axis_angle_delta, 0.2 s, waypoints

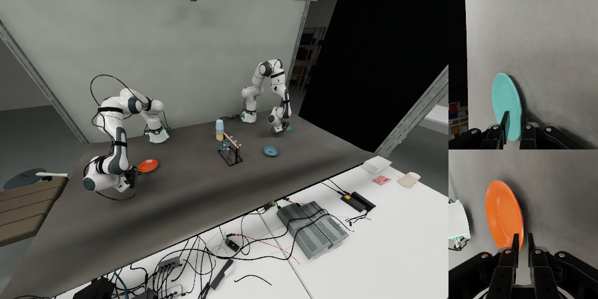R 458 -680 49, -68 39 -62, 53 -32 -78, 13. L 326 770 24, -21 78 -59, 16 -57 -81, 19. Camera 1357 -377 828, -73 30 -62, 39 92 0

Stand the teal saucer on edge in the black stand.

right position: 0.0 0.0 0.0
left position: -0.3 -0.1 -0.3; rotation: -0.97 -0.01 -0.25 1.0; gripper: 2.0
